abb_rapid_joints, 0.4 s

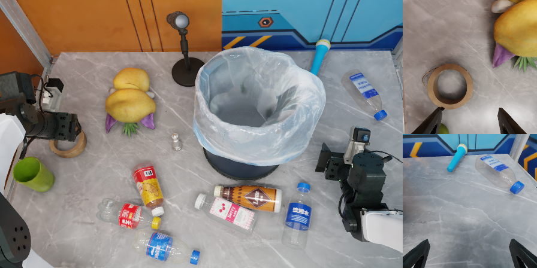R joints 1 89 21 42 8 4, 377 -321 67, 89 -12 -45, -13 -99 0, 93. L joints 15 103 81 -45 9 19, 416 394 119, 42 -5 -91, -9 -100 1, 64. Camera -4 -5 854, 48 6 -88, 2 -100 -5
T_ROB_R: MoveAbsJ [0.6,89.4,20.7,41.7,7.5,3.9], vmax, fine, tool0;
T_ROB_R: g_MoveTo 93.0;
T_ROB_L: MoveAbsJ [15.5,102.6,81.4,-45.2,8.9,18.7], vmax, fine, tool0;
T_ROB_L: g_MoveTo 64.2;

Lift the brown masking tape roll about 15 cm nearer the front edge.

Stop;
